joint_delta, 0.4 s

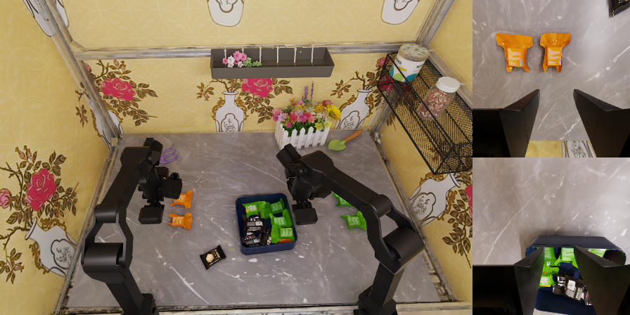R joints 28 105 87 -66 5 114, 328 -144 110, 13 -3 -99, -99 -7 -13, 38. L joints -2 102 87 -75 0 88, 324 295 125, 0 0 -100, -100 0 0, 44. Camera -116 53 898, 63 -1 -78, -3 -100 -1

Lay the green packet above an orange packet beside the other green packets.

R631638677491518616502 L500500500500500500499
